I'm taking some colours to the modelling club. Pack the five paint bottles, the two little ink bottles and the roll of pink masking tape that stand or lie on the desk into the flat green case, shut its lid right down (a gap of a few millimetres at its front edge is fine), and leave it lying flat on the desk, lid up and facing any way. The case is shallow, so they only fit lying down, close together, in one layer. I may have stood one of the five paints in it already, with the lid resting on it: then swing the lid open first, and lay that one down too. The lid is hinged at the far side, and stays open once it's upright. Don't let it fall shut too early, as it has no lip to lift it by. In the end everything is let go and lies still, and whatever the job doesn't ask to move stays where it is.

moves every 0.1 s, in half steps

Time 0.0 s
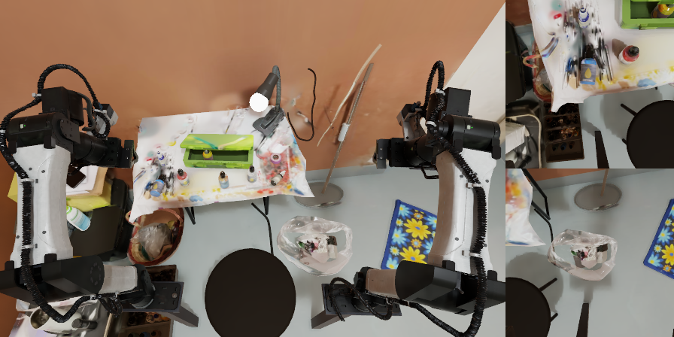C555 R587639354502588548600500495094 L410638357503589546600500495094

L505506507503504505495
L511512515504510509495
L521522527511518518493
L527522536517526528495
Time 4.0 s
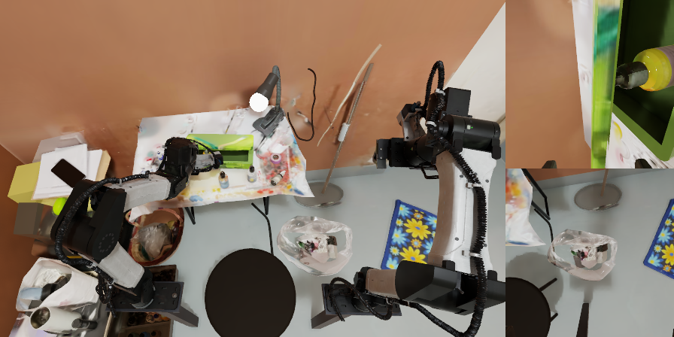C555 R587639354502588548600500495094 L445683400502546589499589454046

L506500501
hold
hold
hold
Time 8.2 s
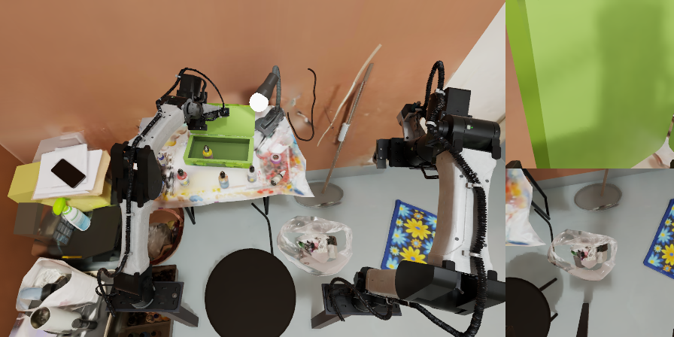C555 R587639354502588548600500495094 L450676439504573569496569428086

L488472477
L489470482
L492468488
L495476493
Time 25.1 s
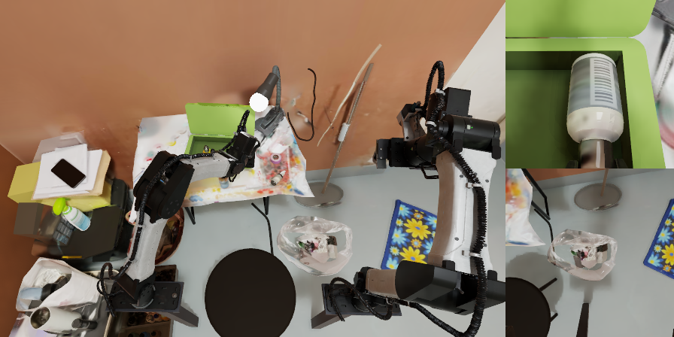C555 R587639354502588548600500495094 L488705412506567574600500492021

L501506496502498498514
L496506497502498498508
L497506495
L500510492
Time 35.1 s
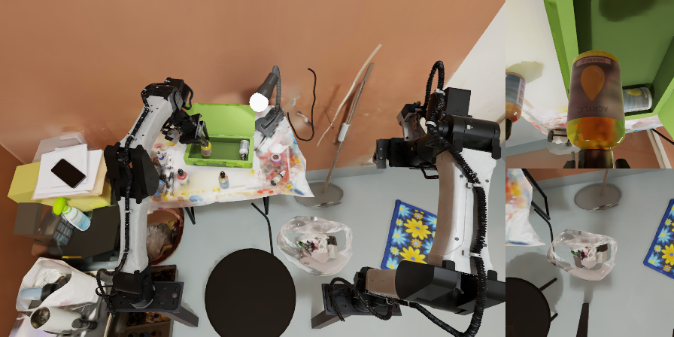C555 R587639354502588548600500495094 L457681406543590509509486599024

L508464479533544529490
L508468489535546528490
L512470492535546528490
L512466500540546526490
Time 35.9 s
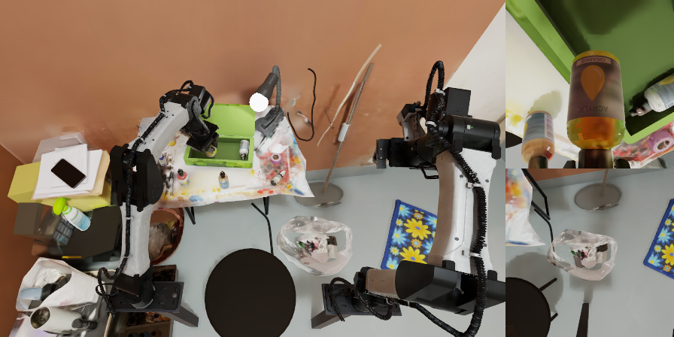C555 R587639354502588548600500495094 L463684401523596514553476581024

L515466517543544527490
L516464524544544525490
L517464526544544525490
L517464528544546525490
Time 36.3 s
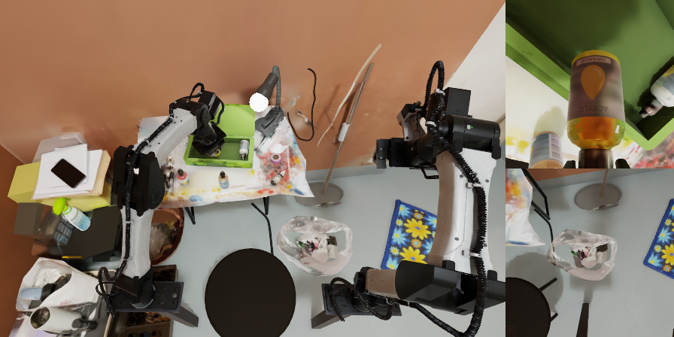C555 R587639354502588548600500495094 L466688400513597523574475563024

L517464528544546525490
L518464530546546526490
L520462533546544526490
L523460535548544526490
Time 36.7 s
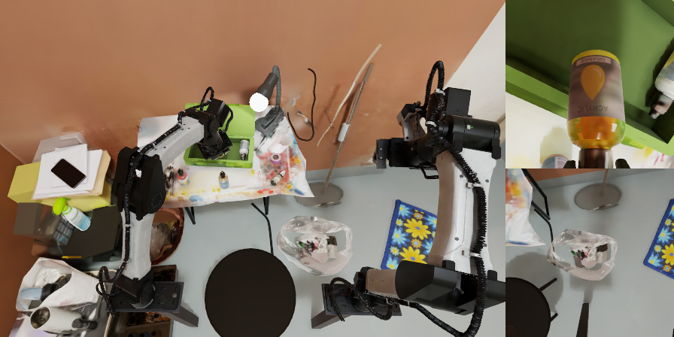C555 R587639354502588548600500495094 L469692400507595531588480542024

L525458538548544524490
L525456538548544524490
L524454542548544524490
L526454544548544524490
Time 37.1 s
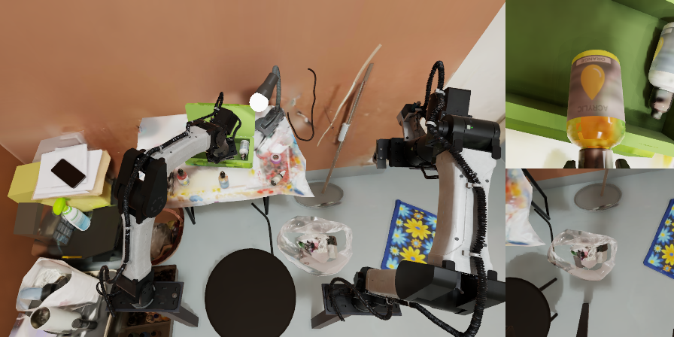C555 R587639354502588548600500495094 L472695401503591540596487523024

L530454545548544524490
L527464546547540522490
L525466548543534517490
L523466548538528512490
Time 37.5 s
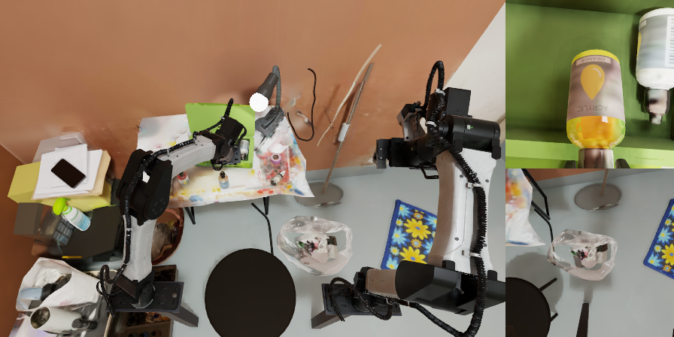C555 R587639354502588548600500495094 L475700403502586551600498500024

L517464546534518505490
L514468542526512501490
L511476535520508500490
L510482531518504500490
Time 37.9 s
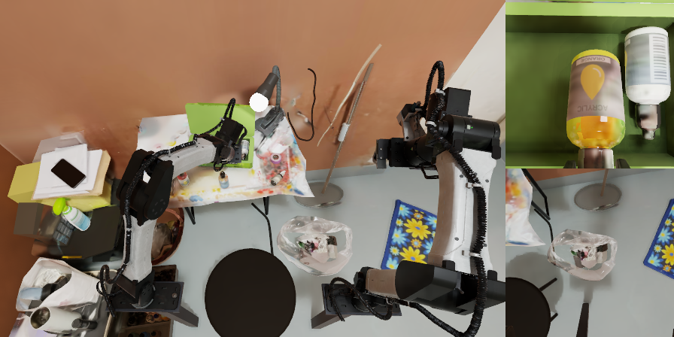C555 R587639354502588548600500495094 L476699406504582557600499494024

L507488526516504499490
L505496524514502501490
L505500524512502500490
L505500526512502500490
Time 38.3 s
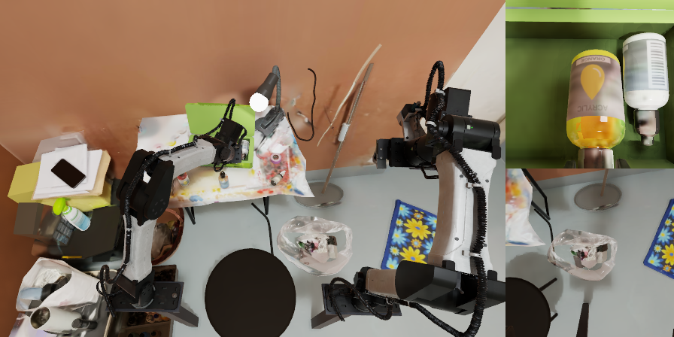C555 R587639354502588548600500495094 L477700407505581558600498494024

L505500524510502502490
L504502519508502502490
L502498519508502502490
L502494519510502502490
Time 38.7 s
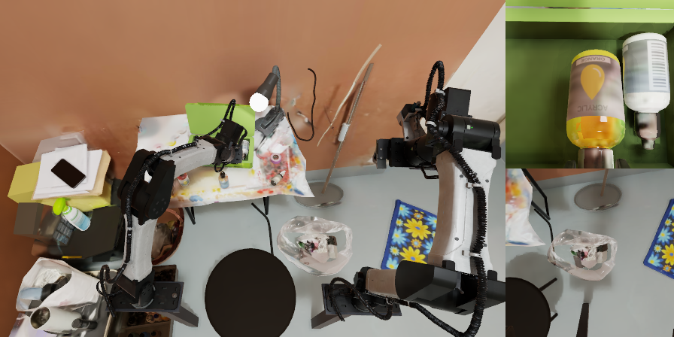C555 R587639354502588548600500495094 L477701408505581558600499494024

L502492519510502502490
L502494519510502502490
L503494517508502502490
L502496511
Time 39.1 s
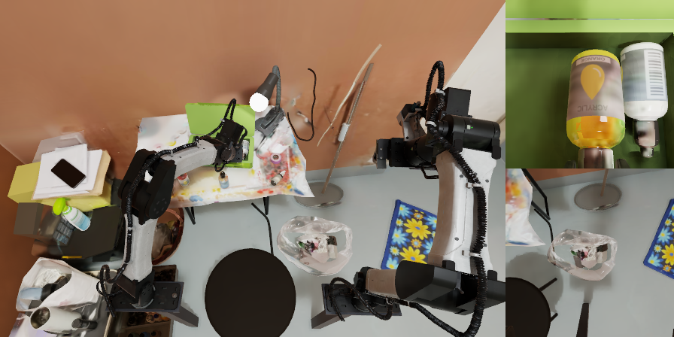C555 R587639354502588548600500495094 L477700409505579561600499493024

L501498506
L501496504
hold
hold
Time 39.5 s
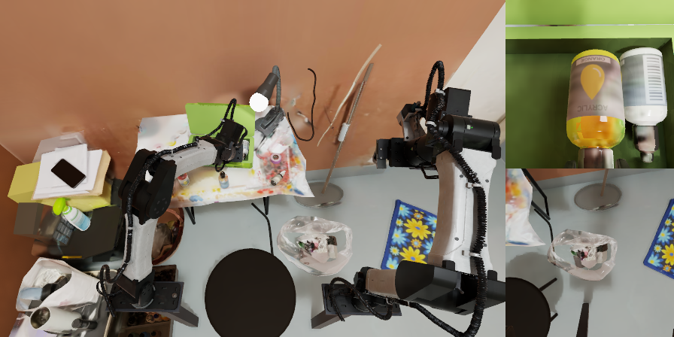C555 R587639354502588548600500495094 L477700410505579562600500492024

hold
L502508509
L505518515500498498490
L508522522502496498490
L511516525505496497490
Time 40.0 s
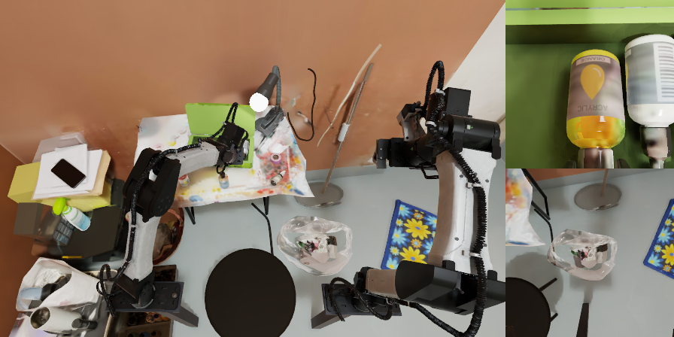C555 R587639354502588548600500495094 L477705410504580560600501493024

L515498526507496495490
L516496520505496495490
L511498515503496496490
L508502510
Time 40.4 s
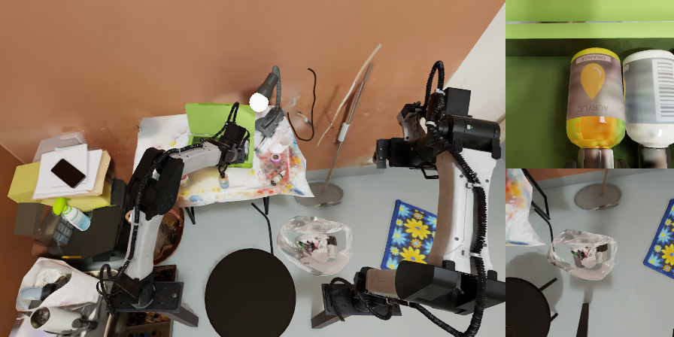C555 R587639354502588548600500495094 L478706413503578562600501493024

L507502506
L505500503
L505500503501498496514
L505500503501498496508
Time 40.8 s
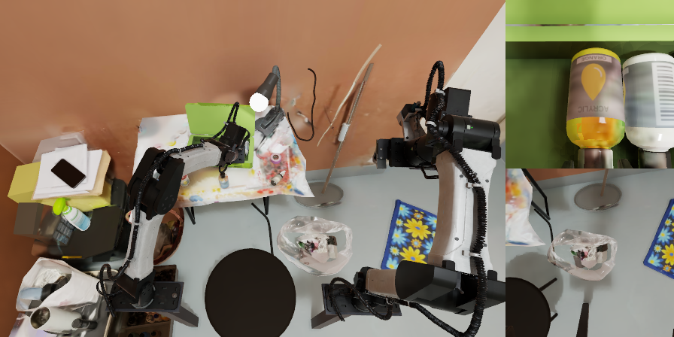C555 R587639354502588548600500495094 L478706413503578563600501494030

L506500501
L504502501
L504502499
hold
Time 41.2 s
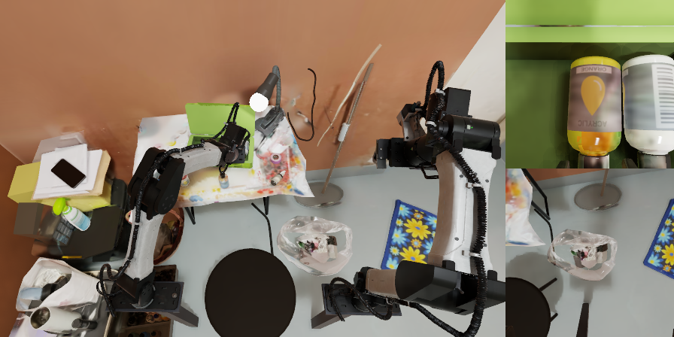C555 R587639354502588548600500495094 L478706413503577563600501494031

L504498499
L504496501
L504496501
L503476495
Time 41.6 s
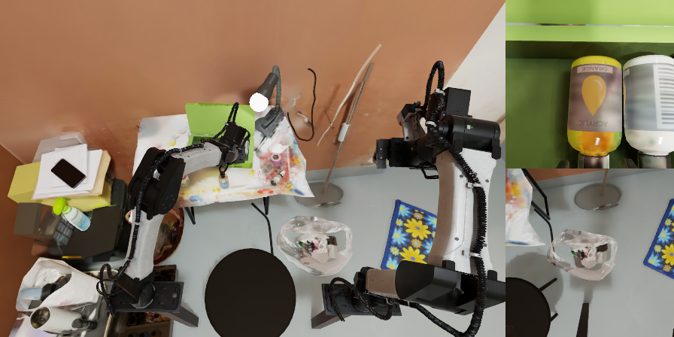C555 R587639354502588548600500495094 L479706414503577563600500495031

L502456490
L494422480496498497500
L484388470495496497500
L457368461486488487500
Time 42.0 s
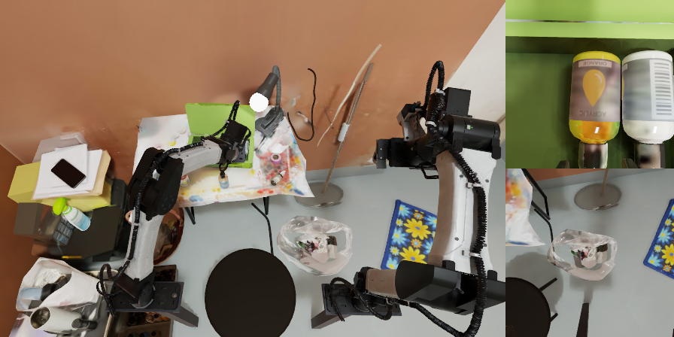C555 R587639354502588548600500495094 L478702412502580560600500496031

L434358454480480478500
L419380449473472472500
L405412446465468470500
L408444439459468469500
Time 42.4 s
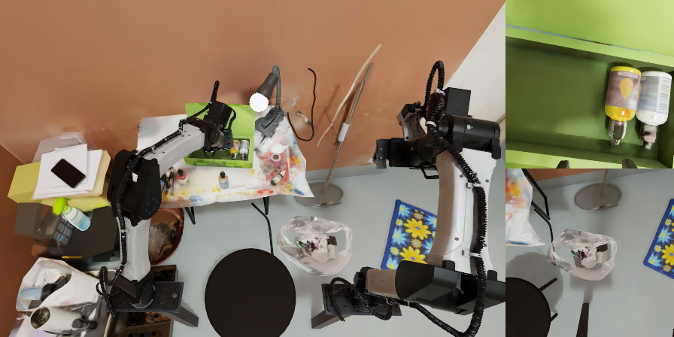C555 R587639354502588548600500495094 L467686409503584554599489512031

L418458430455470469500
L429456426458470467500
L435448428462468466500
L441444429464466464505
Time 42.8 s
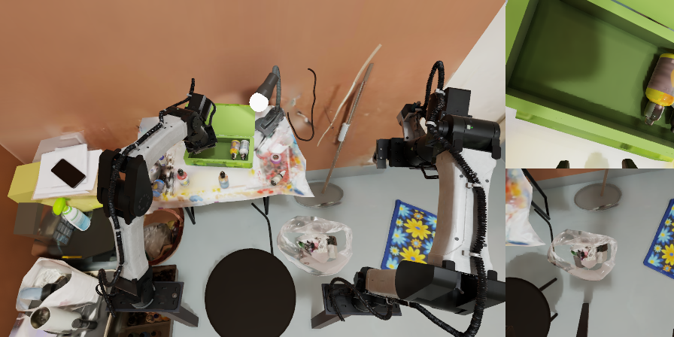C555 R587639354502588548600500495094 L455685404505592538593481533032

L445444430464466464505
L449448430464466464506
L451454429464464464500
L455458428464464464506
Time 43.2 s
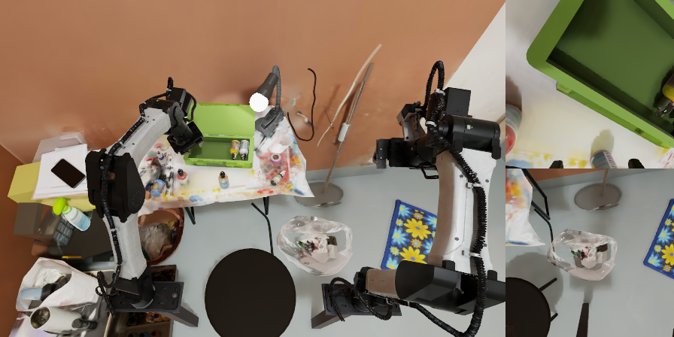C555 R587639354502588548600500495094 L446682399512596526581475553039

L459460429466464465500
L465462432466464465506
L468464434466462465500
L472464437466462465505
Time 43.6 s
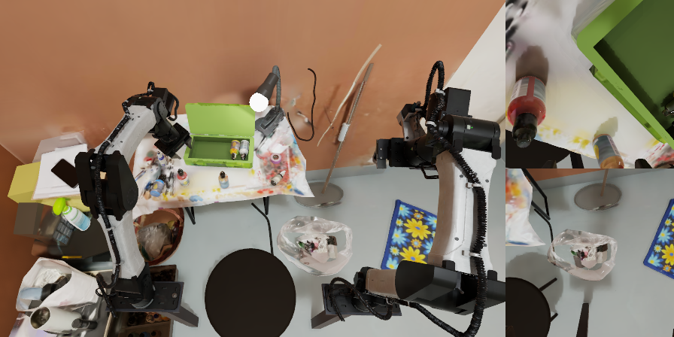C555 R587639354502588548600500495094 L438681395521597516565474572047

L475470440466462465500
L479478441465462462506
L481484443463460462500
L484492446463460462505
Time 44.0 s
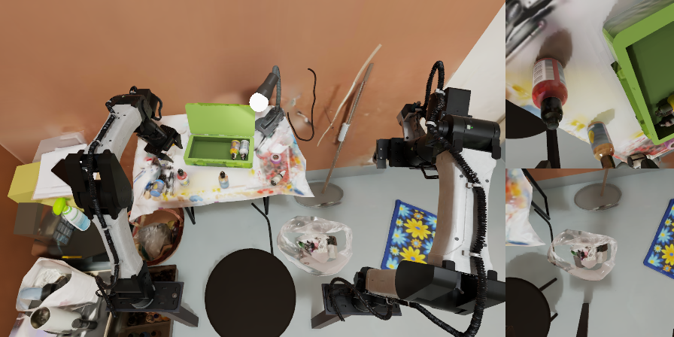C555 R587639354502588548600500495094 L432680392531594511545476586053

L486498448461460461500
L490506449459460461500
L494516450457462461500
L503516454462472468500
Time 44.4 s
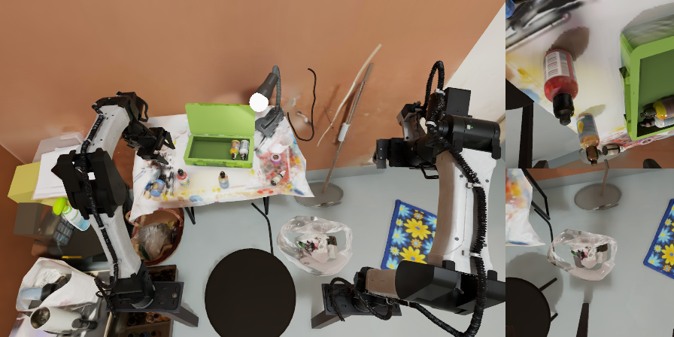C555 R587639354502588548600500495094 L427680391541591509524480595055

L507518455463476470500
L511516453465480472500
L507516455465478470500
L505518454467480473500
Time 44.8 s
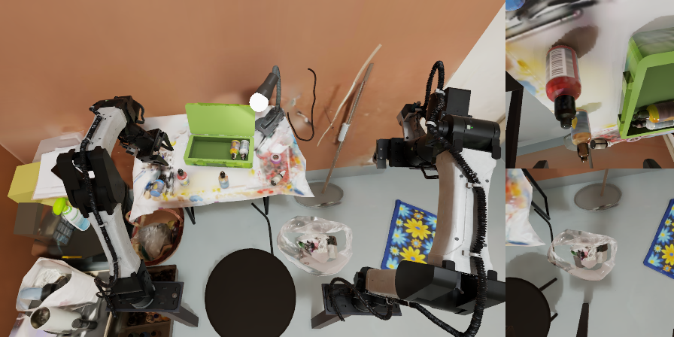C555 R587639354502588548600500495094 L426682390547588507513485598055

L505518454469480473500
L509518457468482475500
L512514462472486476500
L513510464476490479500
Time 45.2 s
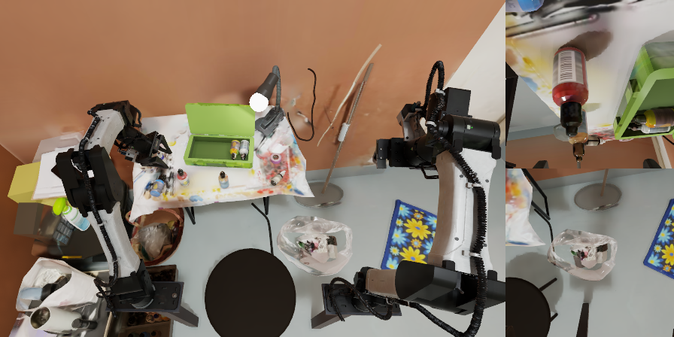C555 R587639354502588548600500495094 L425685390551586505505491599055

L513506464479492482500
L514502462481494484500
L512502462481496484500
L511500464483496484500
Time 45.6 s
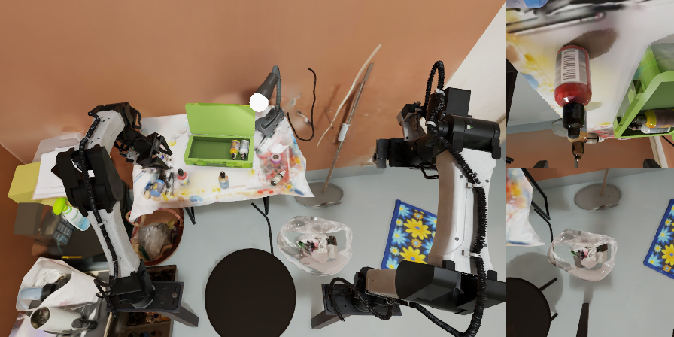C555 R587639354502588548600500495094 L426685389553585504503493600055

L511498467484498487500
L509498473487500491500
L508496481493500494500
L504498489
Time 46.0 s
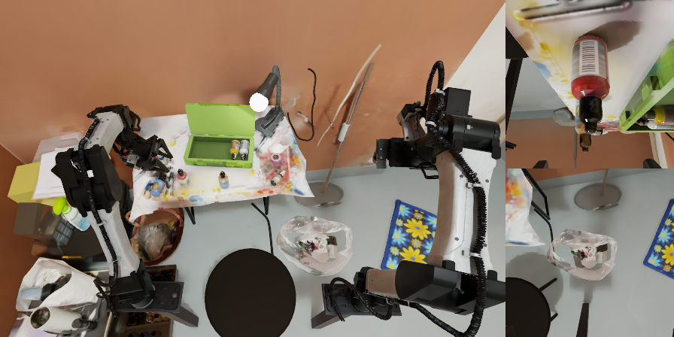C555 R587639354502588548600500495094 L426685386557582500502498600055

L501498494
L498494500
L498494502
L497494504
L497496504
L497496504
L497494504
L497496504
L500496502
L500496502
L507506504
L517518506
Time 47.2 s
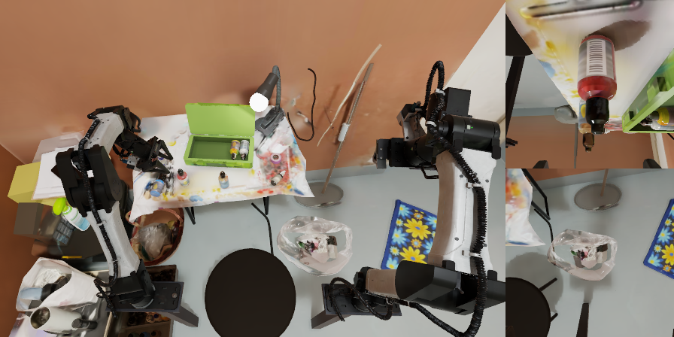C555 R587639354502588548600500495094 L427686384558582499502501600055

L527532506
L533542509
L536540511
L534534515506500501500
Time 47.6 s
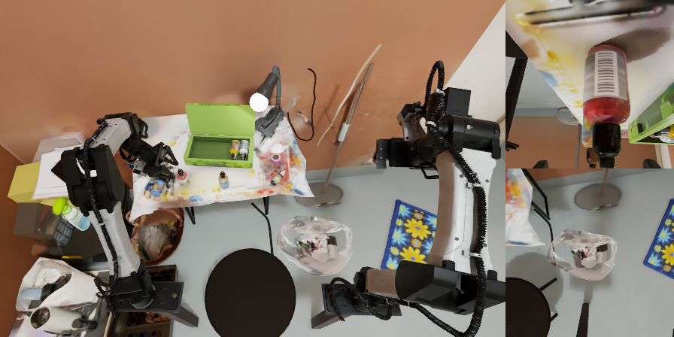C555 R587639354502588548600500495094 L431692383558582496503503600055

L527526516508498502500
L523522517508498502500
L518516514506498501500
L514506513506498501500
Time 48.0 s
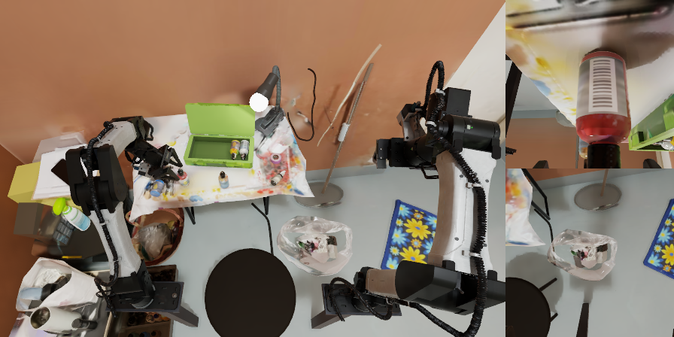C555 R587639354502588548600500495094 L433695384557582497502502600055

L510502510506498501493
L509502508504498501493
L509502506504498501486
L509500506504500499486
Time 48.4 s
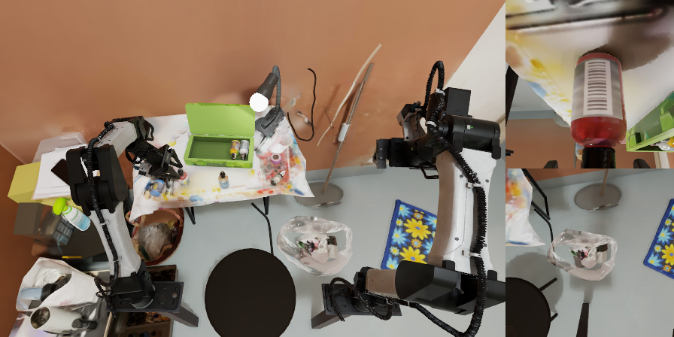C555 R587639354502588548600500495094 L433696385557582498502501600041

L507500506504500499486
L505496505504500499486
L504496503502500500486
L502494502500500500486
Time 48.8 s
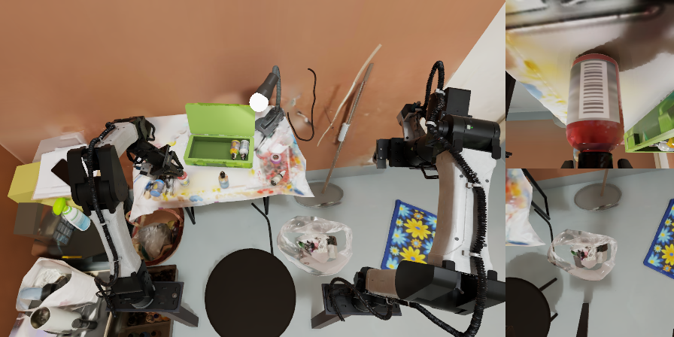C555 R587639354502588548600500495094 L434697385557582499502500600026

L502494500500500500486
L500494500500500500493
L500494500500500500493
L500474500502500500493
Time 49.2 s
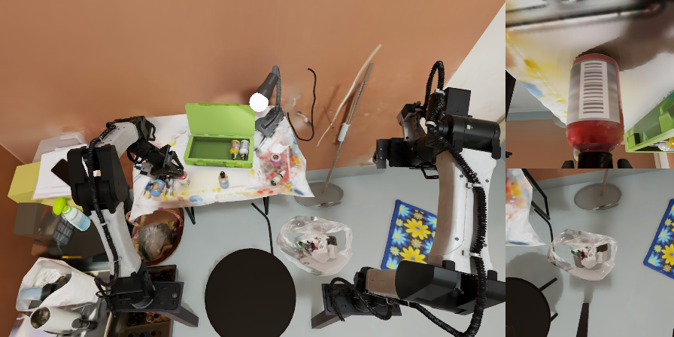C555 R587639354502588548600500495094 L434696385557582499502500600026

L502454500
L509430506509512508490
L518416510516520513490
L524428511520530522490
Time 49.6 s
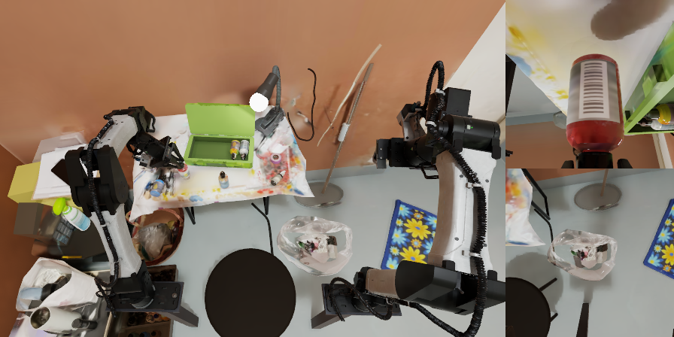C555 R587639354502588548600500495094 L436688388556583502504495600026

L524450505521536529490
L517472506522540533490
L511484508523540535490
L507488514527540536490
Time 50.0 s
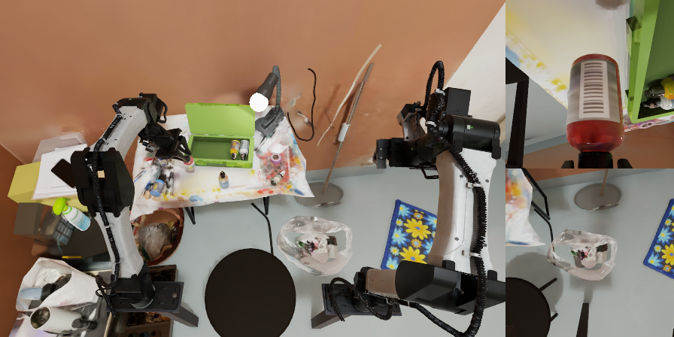C555 R587639354502588548600500495094 L443681389546589504525483595026

L506486520529540537490
L507486524531542537490
L508484530535542538490
L508488532537542538490
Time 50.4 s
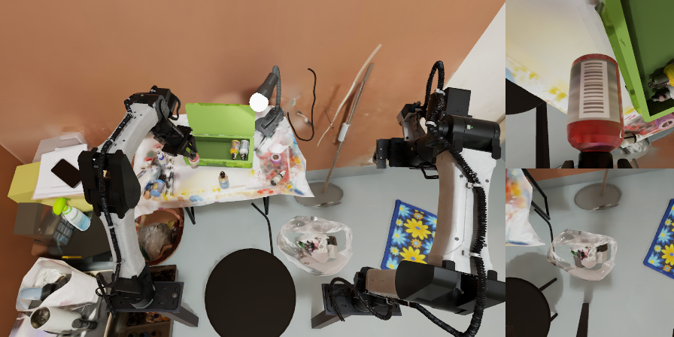C555 R587639354502588548600500495094 L448679390535593506546477586026

L507490536540542537490
L507488546541542537490
L506488550544542535490
L508492553546542536490
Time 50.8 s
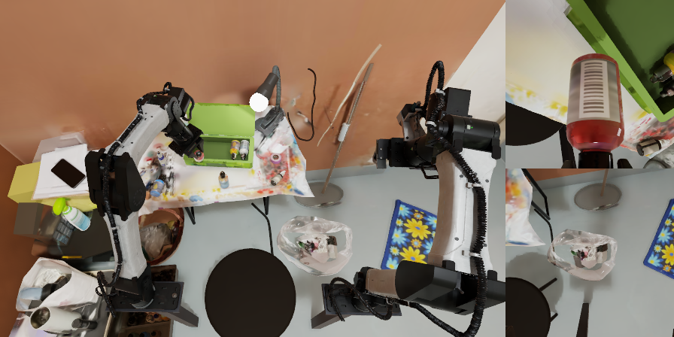C555 R587639354502588548600500495094 L453679392525596512565474571026

L509492555548542536490
L509498555545540538490
L510504553545540538490
L511510555545540538490
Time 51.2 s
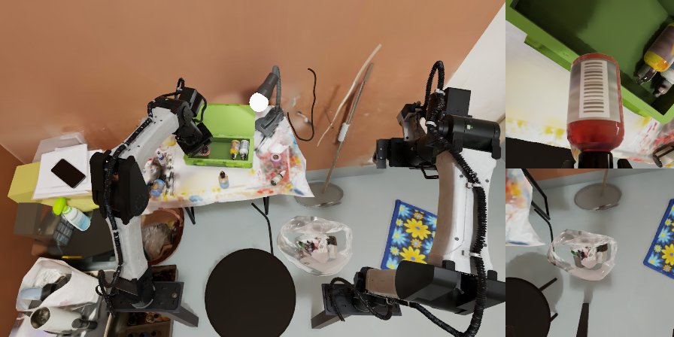C555 R587639354502588548600500495094 L457679395518596523579472554026

L511510555545540538490
L512506562548540536490
L514504564550540537490
L514506564550540537490
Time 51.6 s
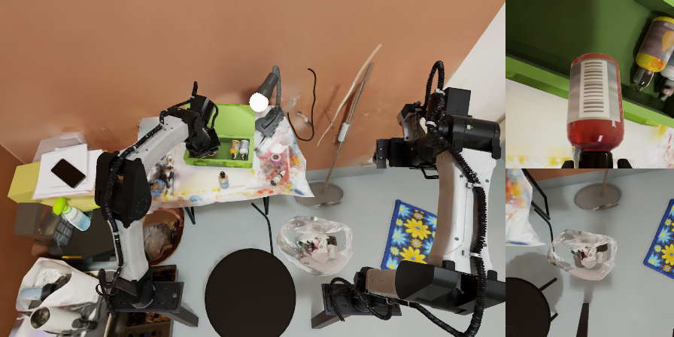C555 R587639354502588548600500495094 L461685398511594534593479530026

L517506567552540535490
L519506569552540535490
L521506569552540533490
L516510571551534531490
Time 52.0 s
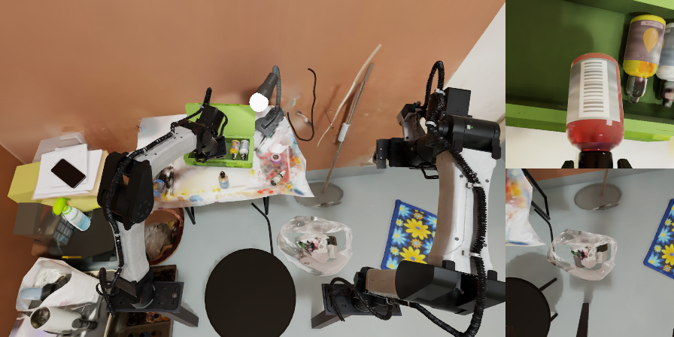C555 R587639354502588548600500495094 L465690400508590544599487509026

L513514568546528526490
L509514565542520523490
L505504558535512517490
L501510553528506514490
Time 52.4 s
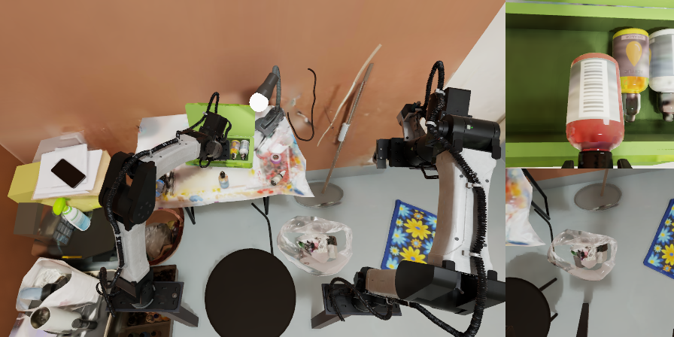C555 R587639354502588548600500495094 L468694404508584554600494495026

L497518546522502511490
L494526542516500509490
L493536535514500511490
L491538535512498511490
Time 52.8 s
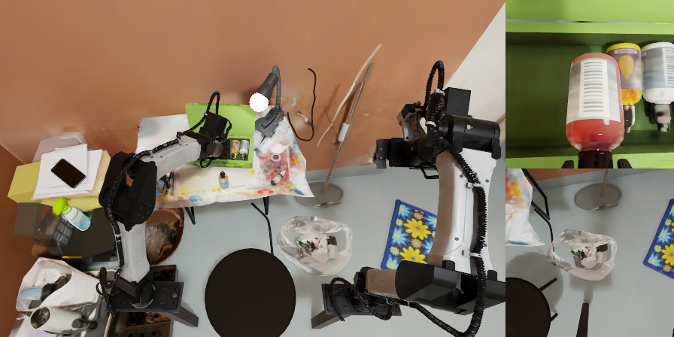C555 R587639354502588548600500495094 L469693407510581558599494492026

L489544533510498512490
L489548533508498512490
L489548533508496512490
L488542530508496512490
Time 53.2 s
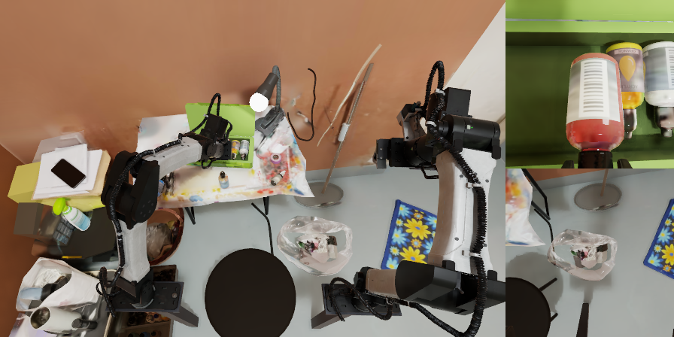C555 R587639354502588548600500495094 L469695407510581558599494491026

L488536528510496510490
L486532528510496510490
L486530528510496510490
L488526528510496510490
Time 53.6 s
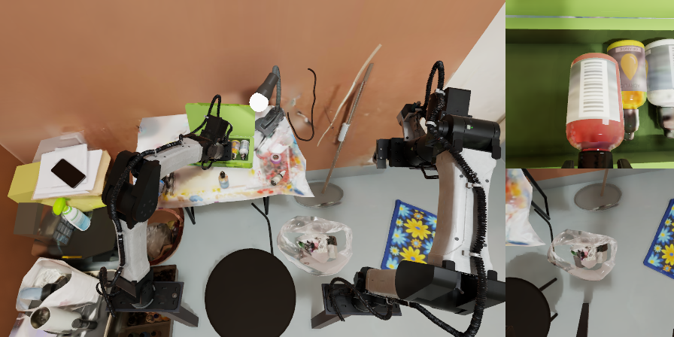C555 R587639354502588548600500495094 L469696408510580559599494491026

L488526528508496510490
L489524524506496509490
L490516518505498507490
L495500513505498503490
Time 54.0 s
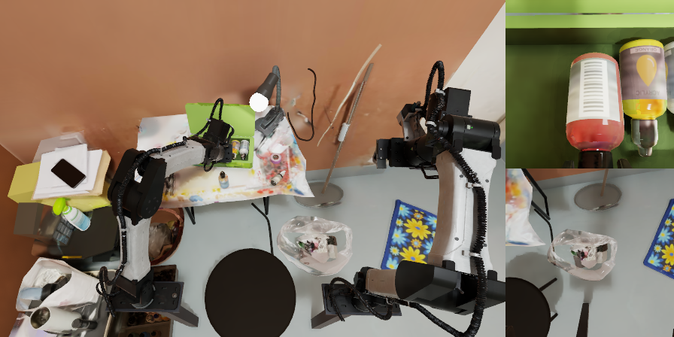C555 R587639354502588548600500495094 L468701410505580560600499492026

L500490510506500499490
L503490507
L502494502
hold
